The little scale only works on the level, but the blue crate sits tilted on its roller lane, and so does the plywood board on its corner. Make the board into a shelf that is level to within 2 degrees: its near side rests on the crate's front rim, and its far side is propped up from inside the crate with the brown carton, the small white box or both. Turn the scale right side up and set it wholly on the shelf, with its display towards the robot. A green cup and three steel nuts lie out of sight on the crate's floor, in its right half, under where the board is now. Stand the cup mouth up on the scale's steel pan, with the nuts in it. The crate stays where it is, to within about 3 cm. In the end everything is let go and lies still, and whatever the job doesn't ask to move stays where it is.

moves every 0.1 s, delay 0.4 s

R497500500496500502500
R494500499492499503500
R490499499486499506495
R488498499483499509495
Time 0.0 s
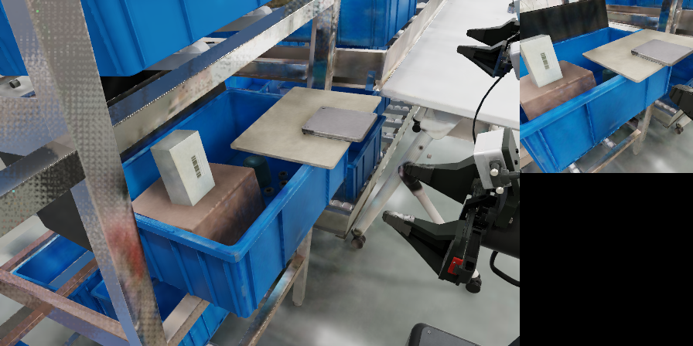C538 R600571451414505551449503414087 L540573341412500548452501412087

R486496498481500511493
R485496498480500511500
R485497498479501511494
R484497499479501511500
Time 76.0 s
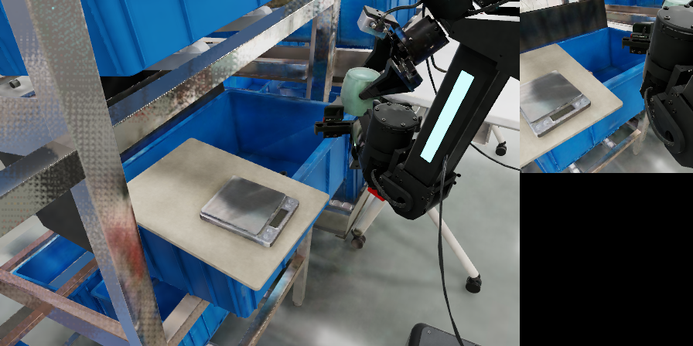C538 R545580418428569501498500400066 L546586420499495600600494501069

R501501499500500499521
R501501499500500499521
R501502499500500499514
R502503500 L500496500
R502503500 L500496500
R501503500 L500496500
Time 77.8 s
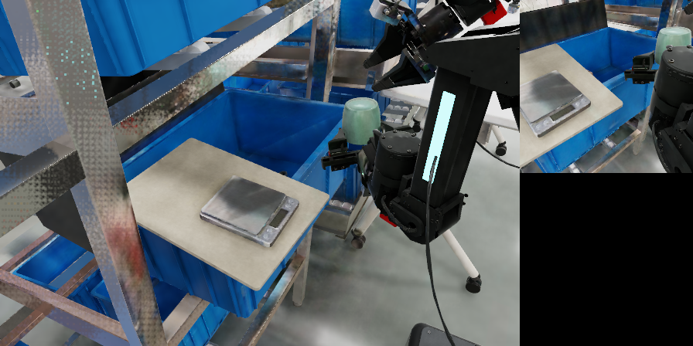C538 R549575418428569501498499400084 L548600415492505600596475509069

R479517516496501502488 L502504499501497475500
R476521518496501501488 L502502500503497467500
R474519518496501502488 L502502500504497462500
R473519518495501503488 L502502500504497460500
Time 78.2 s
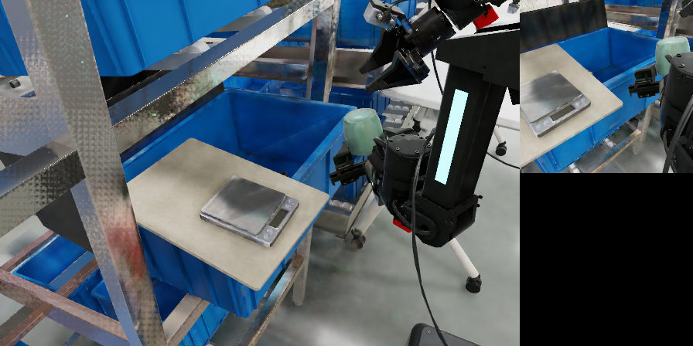C538 R546579421428569500497497400068 L550604413488512599590460516069

R473521517495500502490 L502502500504497458500
R473521517496500502495 L502502500504496457500
R476519515496500502500 L502502500504496459500
R476520514497499502500 L502502500505496456500
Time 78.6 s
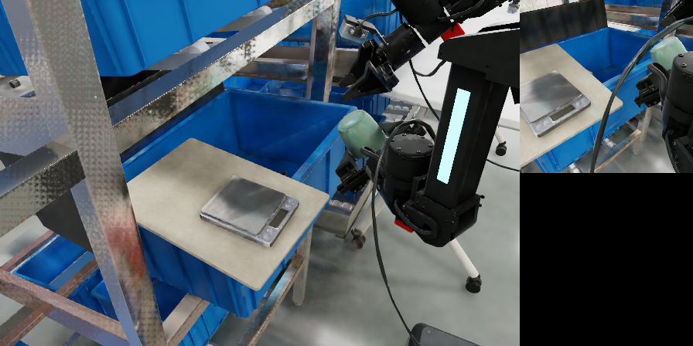C538 R538589428429570498494491401050 L550604413488512599565426517069

R475523513497499502500 L502502500505496452500
R480519510497499502500 L503502500504497461500
R481520509497499501500 L502502500504497462500
R477522509498498501500 L502502500504497459500
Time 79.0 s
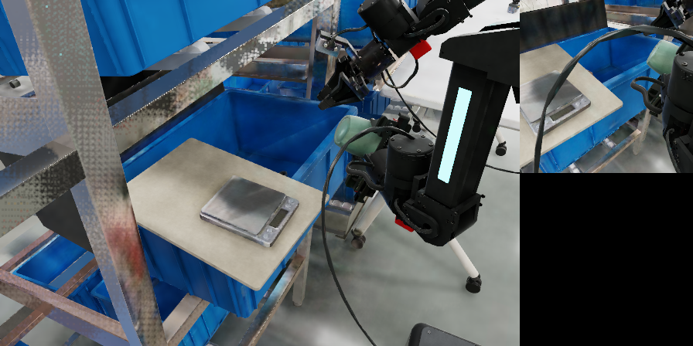C538 R529598434428570494494486401046 L550603413488512599520403514069

R479523508498498500500 L502502500504497460500
R480526508498497499500 L502502500504496457500
R478527508498496499500 L502502500505496452500
R484522506499497499500 L502502500504497461500
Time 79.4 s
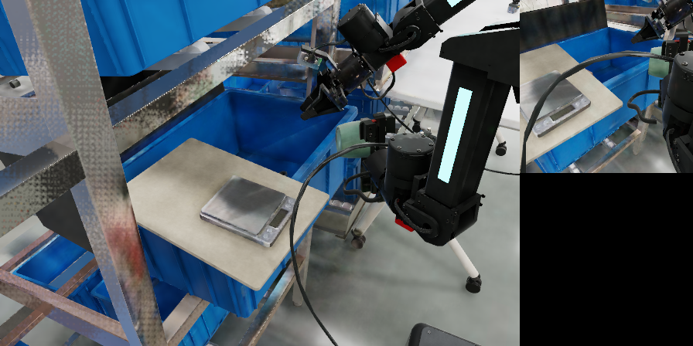C538 R521607438428569491495483402046 L550603413488511599471404507069

R487526504499495496500 L502502500503498468500
R484529503500492495500 L502502500503498471500
R491525502500494495500 L502502500502499479500
R497528500500493493500 L502502500501500489500
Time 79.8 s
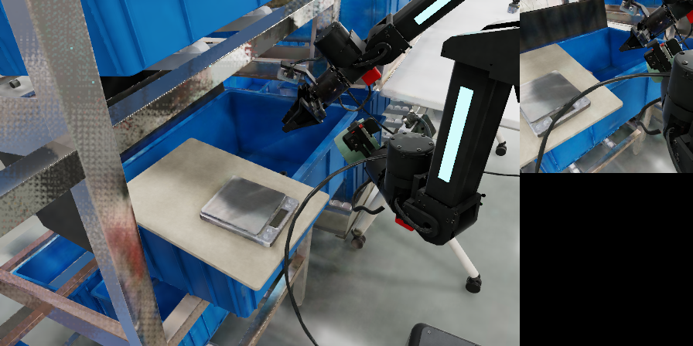C538 R514617440430570488498481402046 L550603413488511599428430499069

R493529499501490492500 L502501500500500496500
R495534498502487490500
R502535497502488489500
R504524497501491492500 L502501500
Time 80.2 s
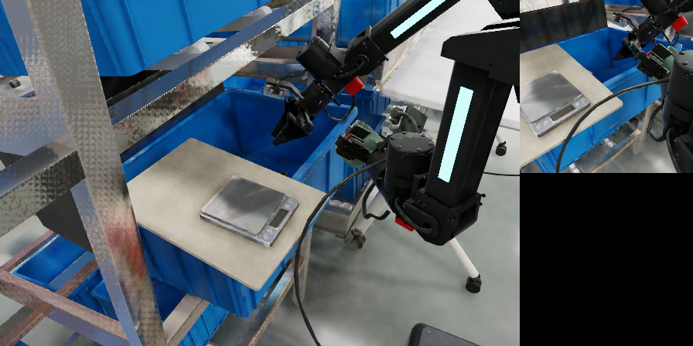C538 R509625441435574483505481402046 L550603413488511599414450495069

R504519497501492493500 L502501500
R502517497501492494500
R503518496501493494500
R505518496500494494500
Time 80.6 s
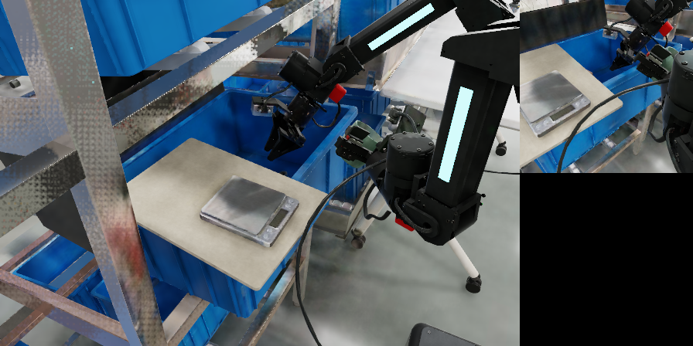C538 R507636440446581477516483403046 L550603413488511599413451495069

R504513496500496496500
R503511497500496496500
R502511497500496496500
R503512497500496496500
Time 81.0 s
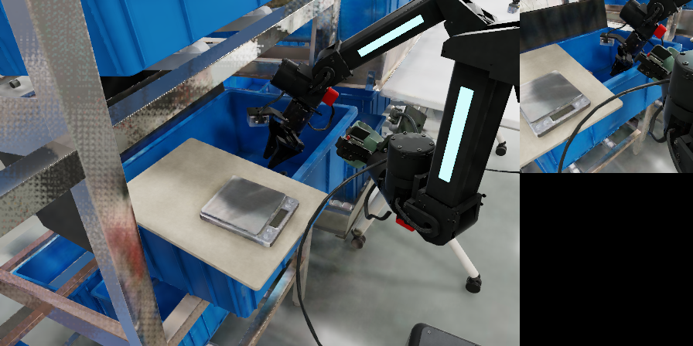C538 R507640440453584475523484404046 L550603413488511599413451495069

R504513497500496495500
R504512498500496496500
R504509498499498497500
R504506498
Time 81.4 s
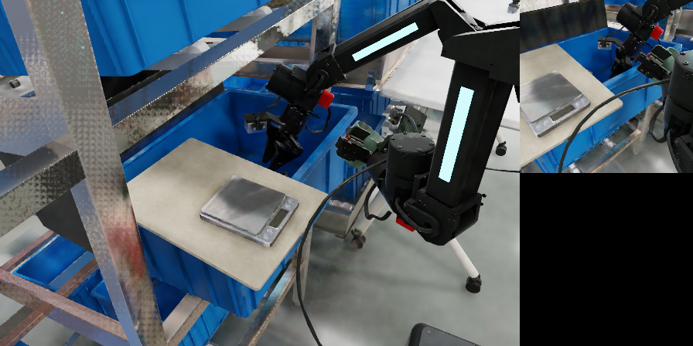C538 R507643439457586473527484405046 L550603413488512599413451495069

R503504499
R502504499
R502504499
R502503499
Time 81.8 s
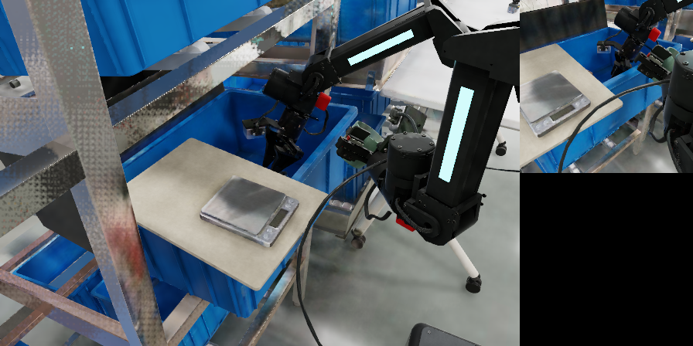C538 R507645439459587473528484406046 L550603413488512599413451495069

R502502499
hold
hold
R500511500
R499521501
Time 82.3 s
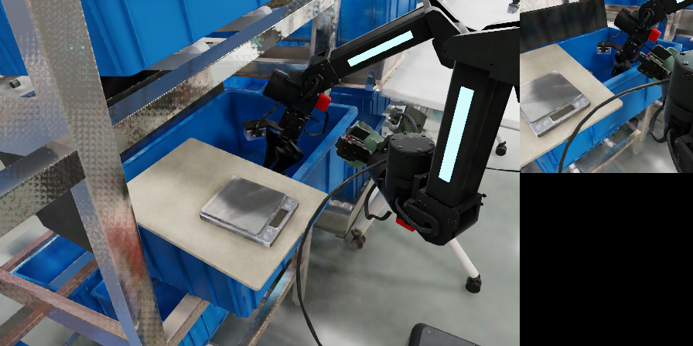C538 R507645439460587472529483406046 L550603413488512599413451495069

R499529501
R498530501
R496523502
R496517501
R496511501
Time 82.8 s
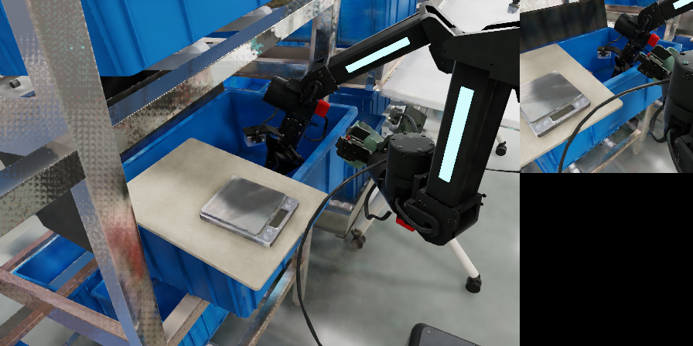C538 R508652439461588471528482406046 L550603413488512599413451495069

R497508501
R498506501
R498505500
R498503500
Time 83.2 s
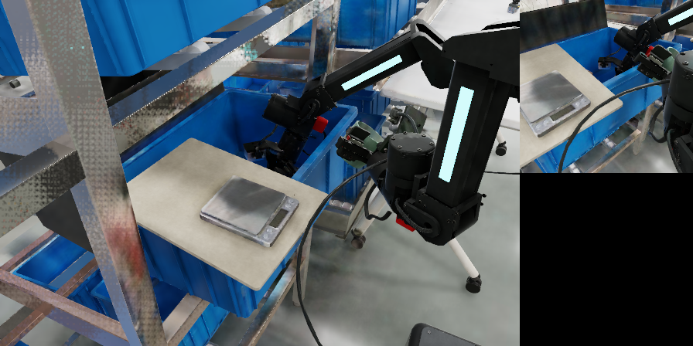C538 R508661439461588471528482406046 L550603413488512599413451495069

R499502500
R500502500501500500494
R501502500501500500494
R501502500500500499488
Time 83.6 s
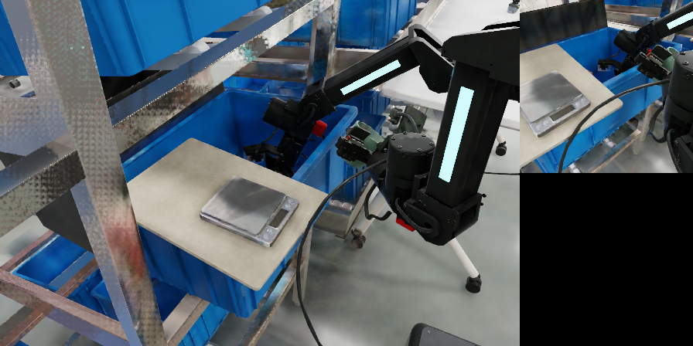C538 R507662439460587472529483406046 L550603413488512599413451495069

R502502499500500499488
R502501499500500499488
R502501499500500499488
R502501498500499499488
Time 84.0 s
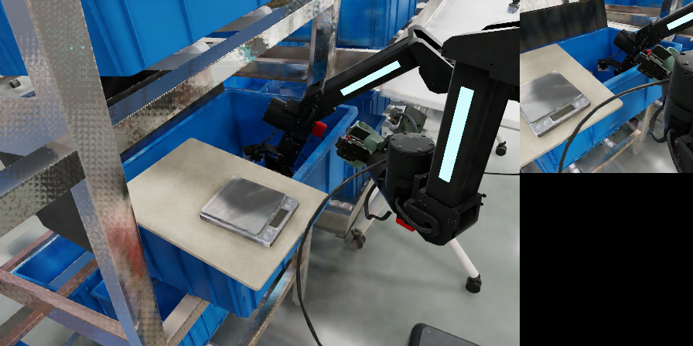C538 R507662439459587472529483406037 L550603413488512599413451495069

R502501499500499499488
R501501499500500499494
R501501499500500499494
R501491499500500500494
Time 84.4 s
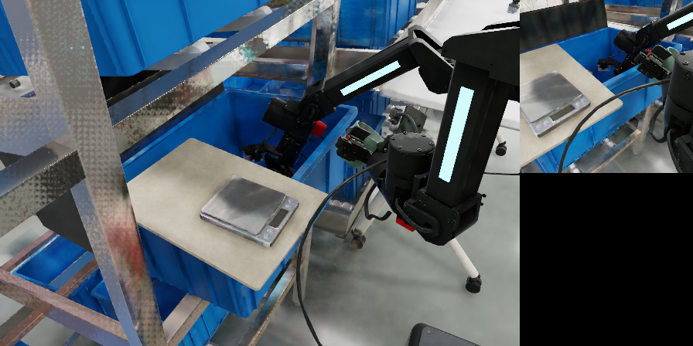C538 R507662440459587472529483406024 L550603413488512599413451495069

R501481500500500500504
R500469500
R496459501
R492457503501500504500
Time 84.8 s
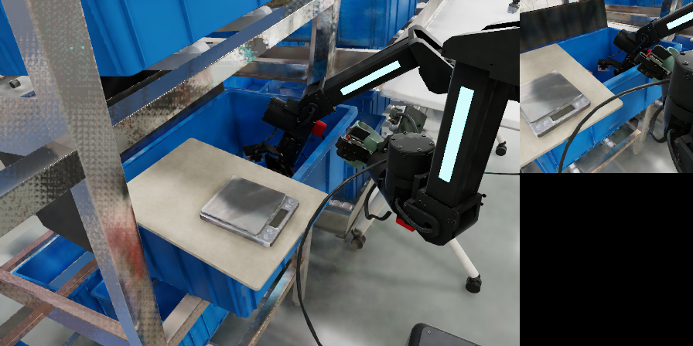C538 R507662439460587472529483406024 L550603413488512599413451495069

R493461503501500504500
R496476502
R496487503
R495492503
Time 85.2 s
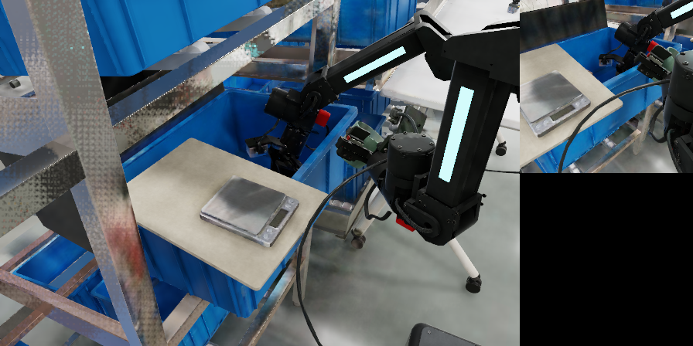C538 R509650438462588471529482406024 L550603413488512599413451495069

R494492503
R494492503501500503500
R494492503501500503500
R494493503501500503500
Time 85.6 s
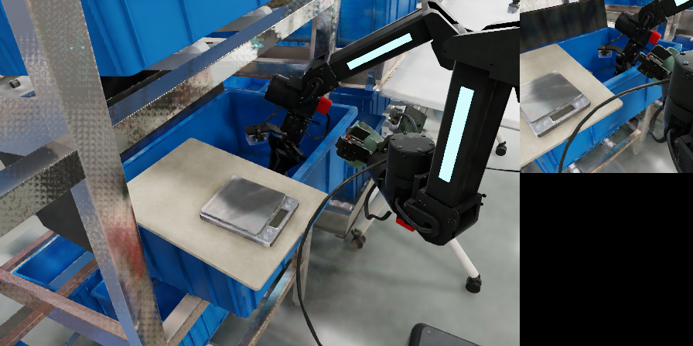C538 R509648438463588471529481406024 L550603413488512599413451495069

R495494503
R497496502
R498498501
R498499501
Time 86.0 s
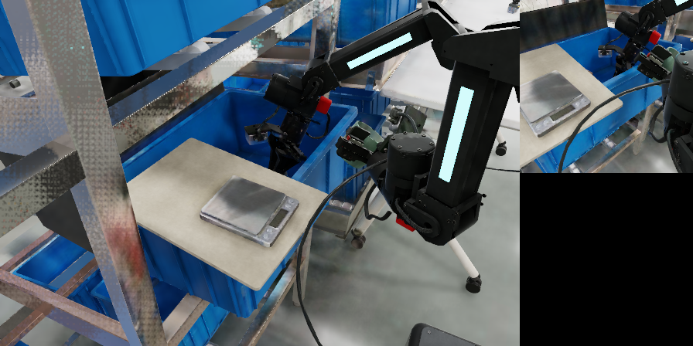C538 R509647438461588471529482406024 L550603413488512599413451495069

hold
hold
R502502500
R502502500
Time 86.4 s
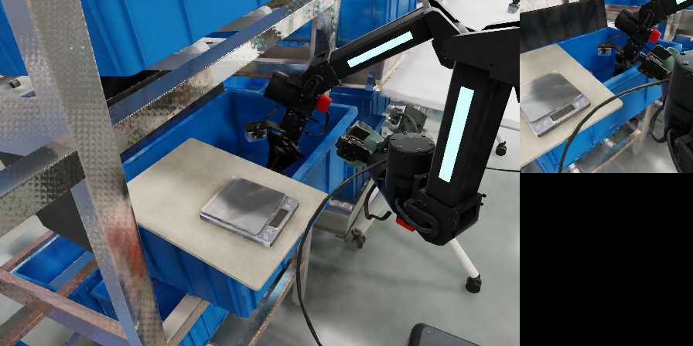C538 R508646439460587472529483406024 L550603413488512599413451495069

R501502500
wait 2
R501496499499503501500
R501492499498506502500
R500482500496510504500
R497474501495513507500
R497471501494515508500
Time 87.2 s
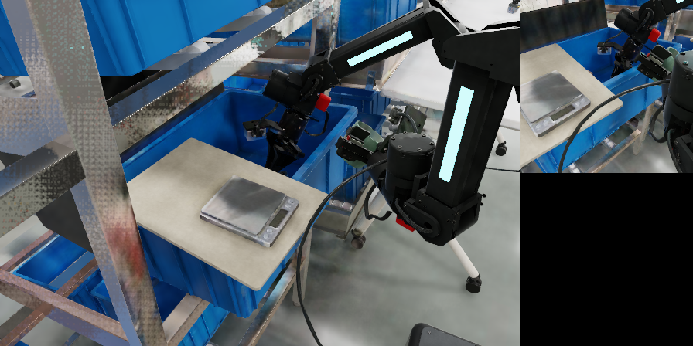C538 R508646439460587472529483406024 L550603413488512599413451495069

R498471500493516508500
R500471499493517507500
R501469499493517507500
R504469498494517506500
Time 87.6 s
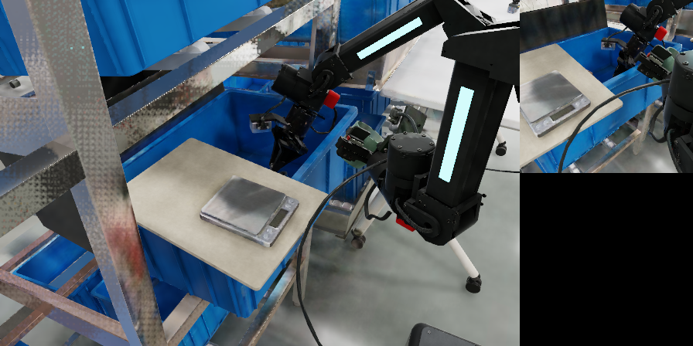C538 R510639439453584474516479404024 L550603413488512599413451495069

R507468497494516506500
R512468497493516504500
R514467497493516503500
R519467496493515501500
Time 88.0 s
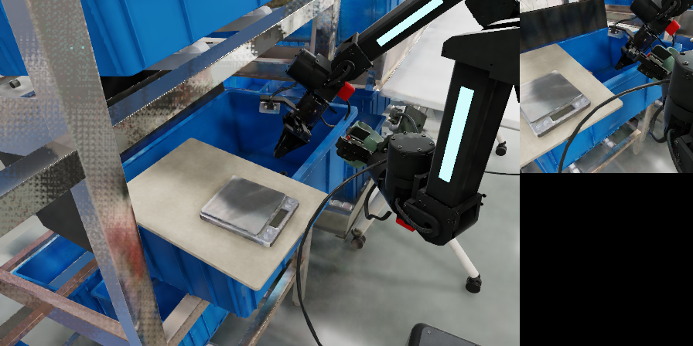C538 R512630439443579478498472404024 L550603413488512599413451495069

R522466495492515500500
R528466493491515498500
R532466491490515496500
R538466487489515493500
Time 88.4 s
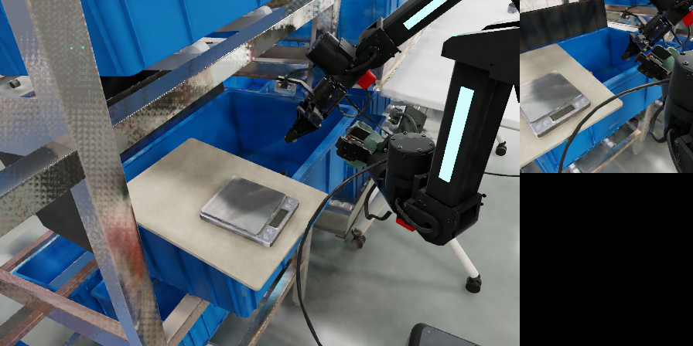C538 R519618437437576483481464409024 L550603413488512599413451495069

R541467485488515492500
R538472484488514492500
R534478484489513493500
R530483484490511493500
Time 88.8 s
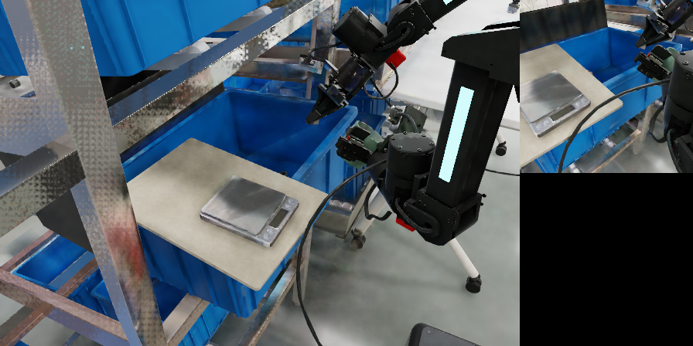C538 R531605434438577485463455419024 L550603413488512599413451495069

R528487479490511493500
R527491474489512493500
R522495477491510494500
R516503475491510494500
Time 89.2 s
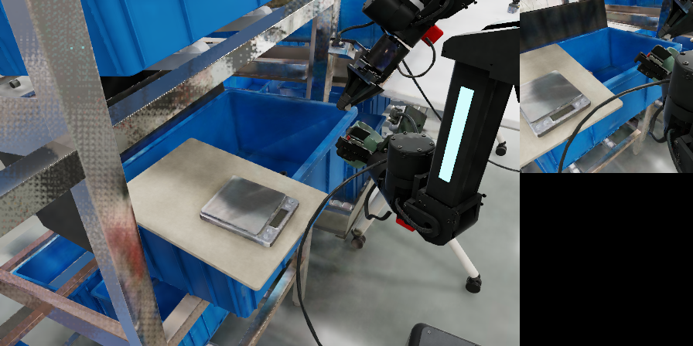C538 R544596428443581483447449432024 L550603413488512599413451495069

R512510472491511494500
R508509476493509496500
R497509487496506499500
R489512494499504501500
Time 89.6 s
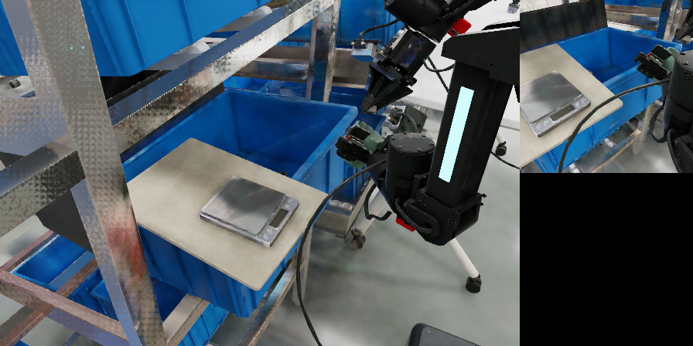C538 R554595417449583479434446448024 L550603413488512599413451495069

R487517495
R488517495
R491510499501501501514
R495503500501501501508
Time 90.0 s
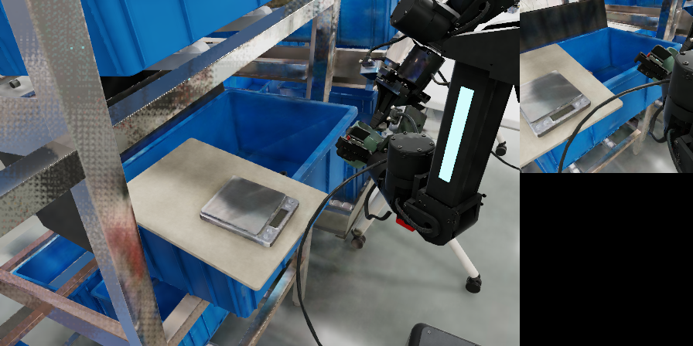C538 R554599412451584477429446454024 L550603413488512599413451495069

R498499502
R499499502
R499499501
hold
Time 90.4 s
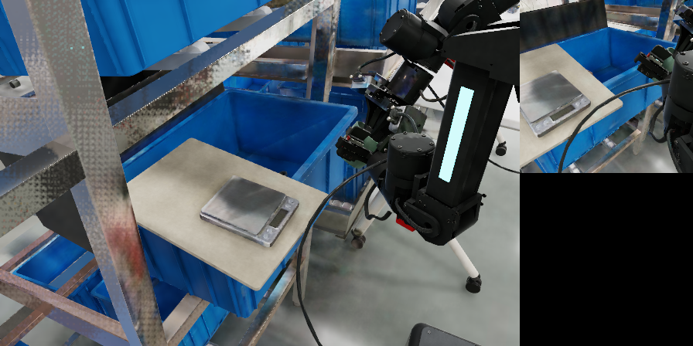C538 R551604410451584477429446455033 L551604413488512599413452495069

hold
R505490503
R512480505
R509472516504499502512
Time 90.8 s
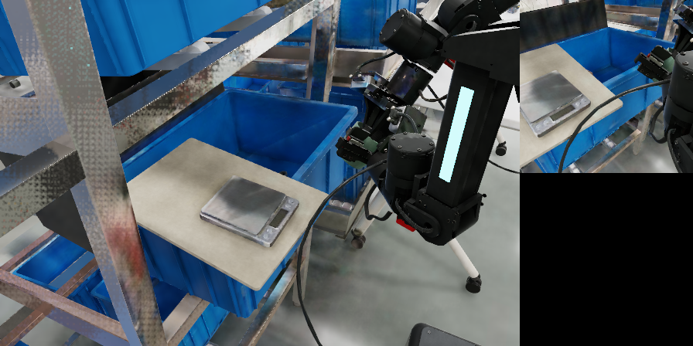C538 R551604410451584477429446455032 L551603413488512599413451495069

R504473524509497501512
R490484529513495502508
R480494529515494502500
R480502525514495502500
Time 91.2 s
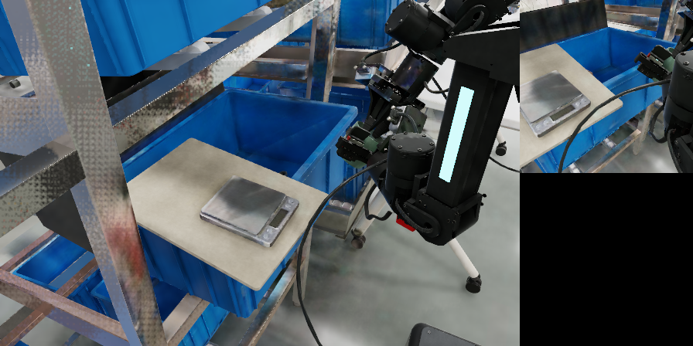C538 R553598413449583479429445455036 L551603413488512599413451495069

R479508523513495502500
R474511522513495502500
R470514524514495503500
R480509515510496502500
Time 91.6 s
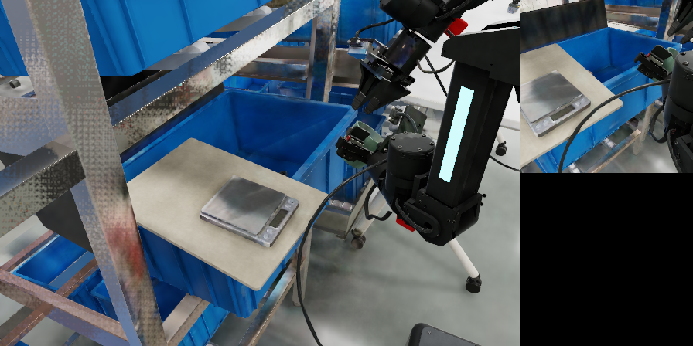C538 R547594423447584490434452443044 L550603413488512599413451495069

R481511514509497502500
R476515516509496502500
R472520519510496502500
R474522519510496501500
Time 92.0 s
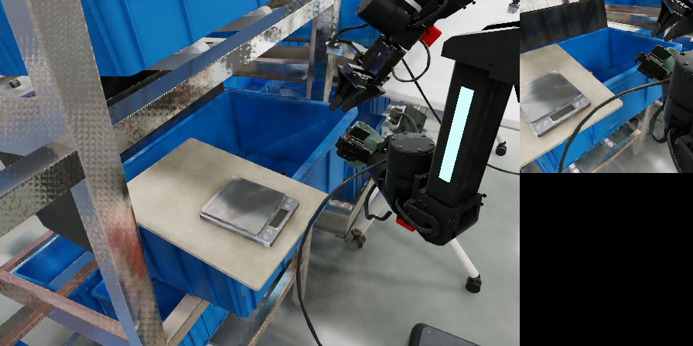C538 R538599430446584500438460433044 L550603413488512599413451495069

R474523517510496501500
R477523515508497500500
R478526514507498499500
R479528514506498499500
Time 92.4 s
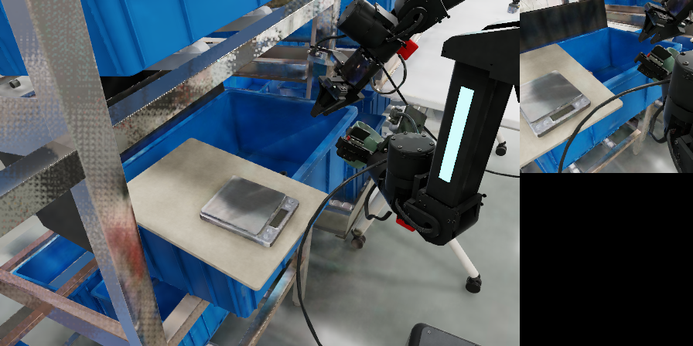C538 R529606436445583506441466426044 L550603413488512599413451495069

R487520509504498499500
R489522508503499497500
R485526509503499496500
R491523506502500496500
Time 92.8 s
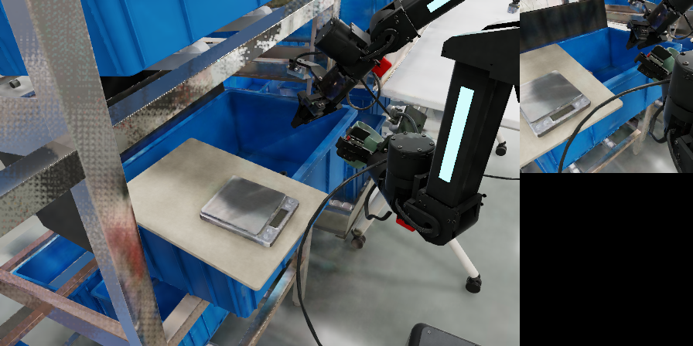C538 R520617441446583512443474422044 L550603413488512599413451495069

R497528505500500492500
R495529506500501490500
R497527505500501491500
R505528503499502488500
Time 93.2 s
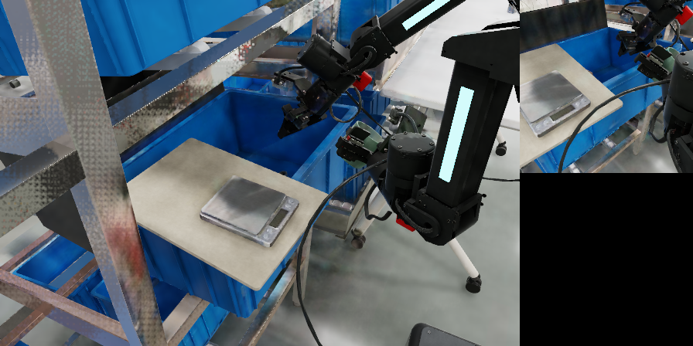C538 R516624443448584514443478421044 L550603413488512599413451495069

R504524502498502487500
R505520502498502489500
R510520501498502488500
R509517501498503489500
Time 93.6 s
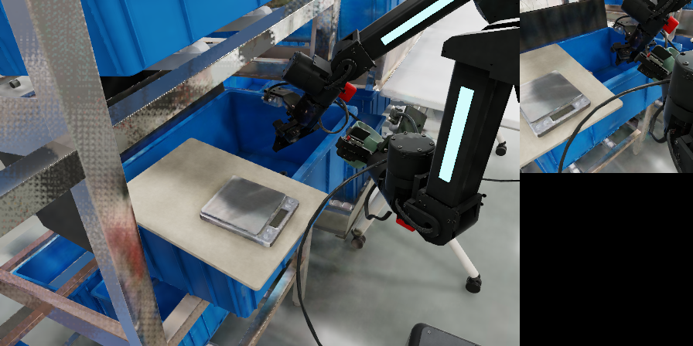C538 R514633445457589514441484421044 L550603413488512599413451495069

R508516501498503490500
R508515501498502491500
R507511501498502493500
R508510501498502493500
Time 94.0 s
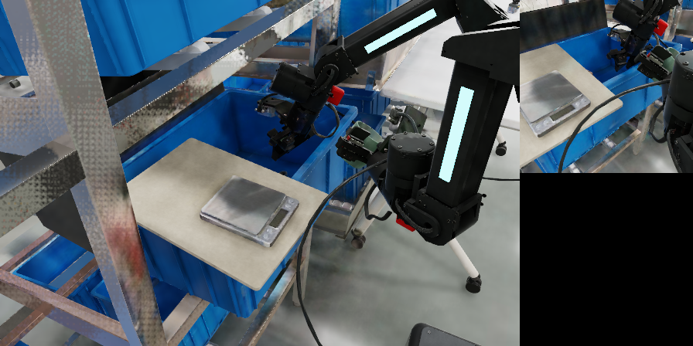C538 R514638445469594513438490422044 L550603413488512599413451495069

R507510501498502493500
R508512500498502492500
R508512499498501492500
R508509499499501495500
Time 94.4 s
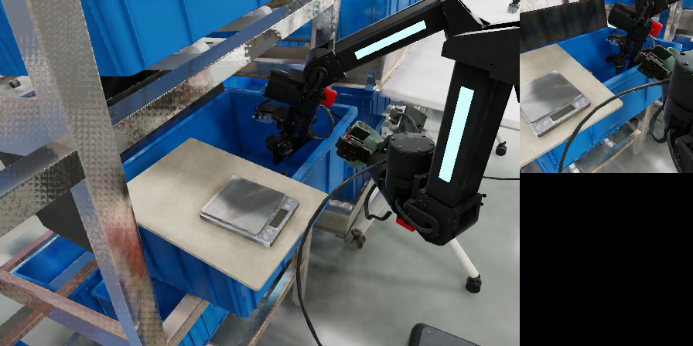C538 R515641446476596512436494424044 L550603413488512599413451495069

R507506499499501497500
R504504500
R502501500
R502501500
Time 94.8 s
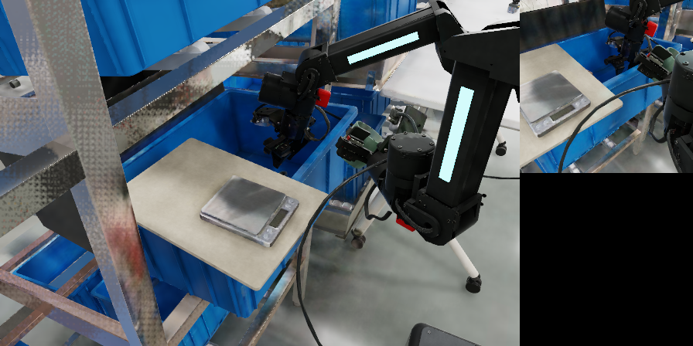C538 R516644446483598511435497424044 L550603413488512599413451495069

R502502500
R502502500
R501502500
hold
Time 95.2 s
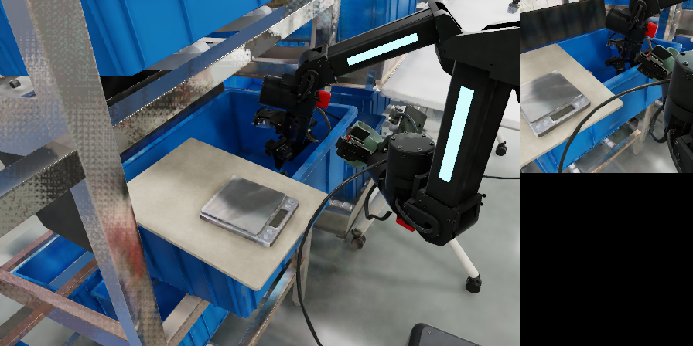C538 R517644446483598511434498425044 L550603413488512599413451495069

hold
hold
hold
hold
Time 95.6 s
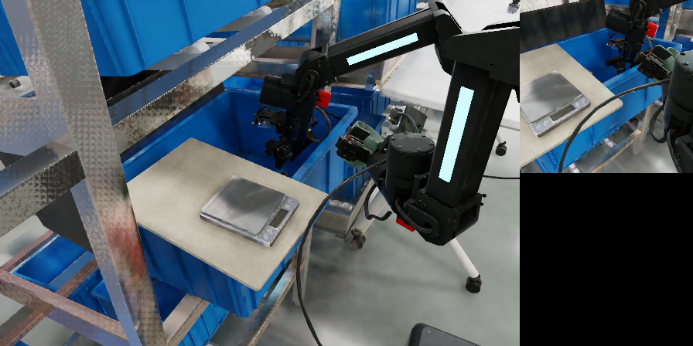C538 R517644446484598511434498425044 L550603413488512599413451495069

R500510500
R499519501
R498528501
R497530502
R496525502
R497519501
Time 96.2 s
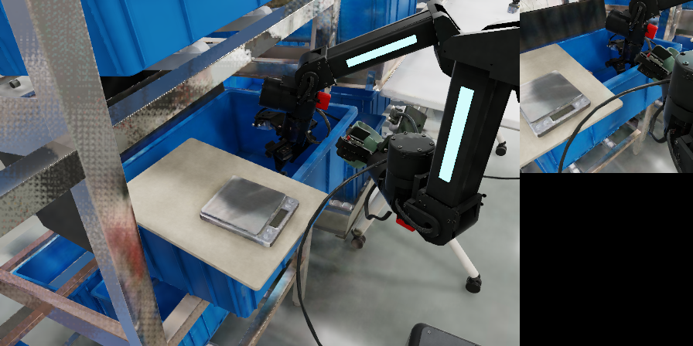C538 R517648446485598511434498425044 L550603413488512599413451495069

R497512501
R497509501
R498506501
R499506500
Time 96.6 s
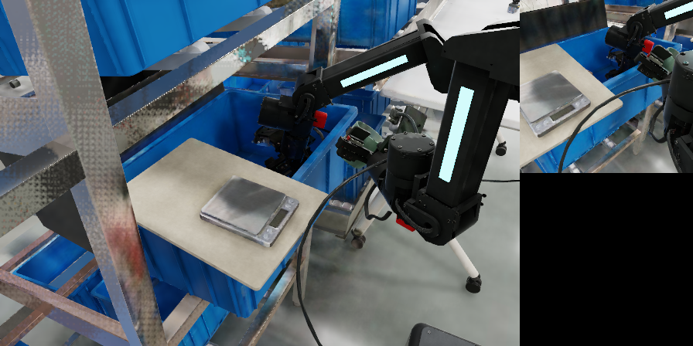C538 R517658446485598511434498425044 L550603413488512599413451495069

R499503500
R499502500
R500502500500500500494
R500502500500500500494
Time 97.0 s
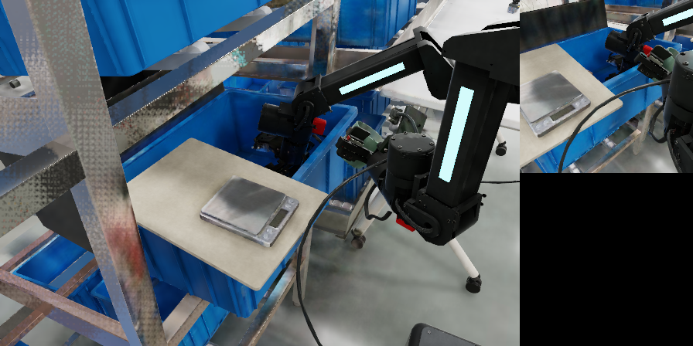C538 R516661446484598511434498425044 L550603413488512599413451495069

R501502499500500499488
R501502499500500499488
R501502499500500499488
R501501499499499500488
